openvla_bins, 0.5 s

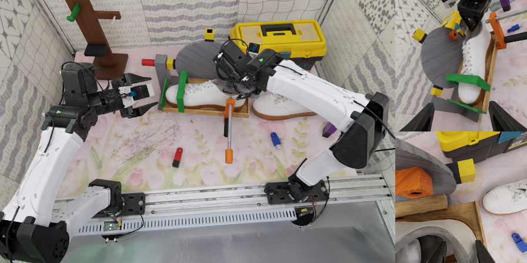R 143 -148 779, 11 -12 99, 96 26 -7, 36. L -136 -112 682, 77 -30 57, 24 95 17, 66. Camera 833, -2 -48 -88

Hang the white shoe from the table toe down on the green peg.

131 127 81 127 133 126 100 127 135 126 178 116 136 197
